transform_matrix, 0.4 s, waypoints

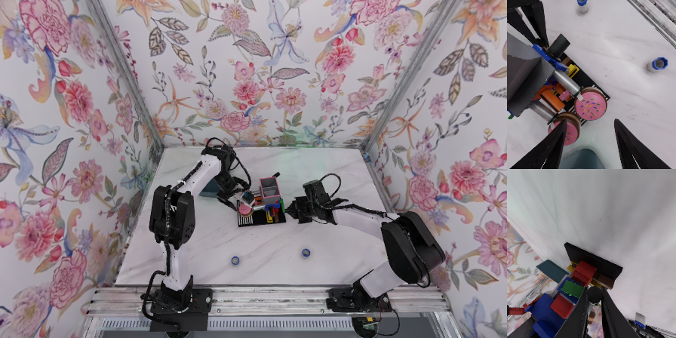R 317 -93 69, 38 47 -79, -87 -11 -48, 16. L 314 115 140, -18 -42 -89, -76 63 -14, 66. Camera -124 71 882, 63 -1 -77, 0 -100 1
right matrix: 0.312 -0.869 0.384 0.317 -0.875 -0.106 0.473 -0.093 -0.371 -0.483 -0.793 0.069; gripper: 0.016
left matrix: -0.618 -0.765 -0.183 0.314 -0.656 0.629 -0.417 0.115 0.434 -0.138 -0.890 0.140; gripper: 0.066

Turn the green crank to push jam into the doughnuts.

right matrix: 0.309 -0.861 0.404 0.324 -0.878 -0.094 0.470 -0.091 -0.366 -0.499 -0.785 0.102; gripper: 0.011
left gripper: 0.067
